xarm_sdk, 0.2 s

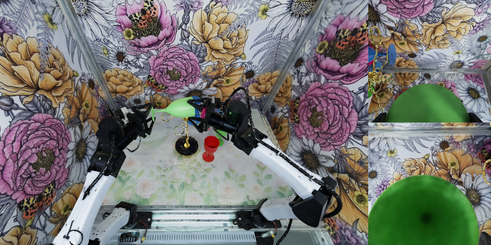R 315 21 432, 50 86 -4, -3 -3 -100, 92. L 306 179 431, 85 -53 -1, 1 -1 100, 73. Camera -128 50 878, 65 0 -76, 0 -100 0
right.set_servo_cartesian([315.4, 21.1, 431.7, -92.1, 0.5, -30.4])
right.set_gripper_position(839)
left.set_servo_cartesian([305.9, 178.8, 431.4, 90.8, -0.5, 57.7])
left.set_gripper_position(667)

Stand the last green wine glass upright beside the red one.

right.set_servo_cartesian([324.0, 36.0, 435.7, -91.2, 0.2, -30.5])
right.set_gripper_position(846)
left.set_servo_cartesian([305.9, 178.8, 431.6, 90.8, -0.5, 57.7])
left.set_gripper_position(297)
